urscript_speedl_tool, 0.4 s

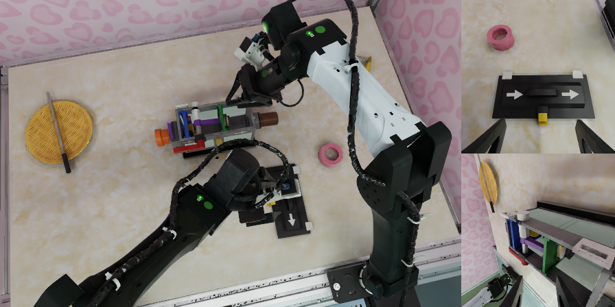R 14 608 296, -68 72 -16, 70 70 15, 34. L 99 678 92, 71 70 9, 14 -1 -99, 71. Camera 767, 0 96 28, 100 0 0

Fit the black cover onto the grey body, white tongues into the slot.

speedl(in_tool([0.000, 0.000, 0.000, 0.00, 0.00, 0.00]), a=5) # right
rq_move(165) # right
speedl(in_tool([-0.001, 0.007, 0.014, -0.01, 0.01, 0.00]), a=5) # left
rq_move(60) # left
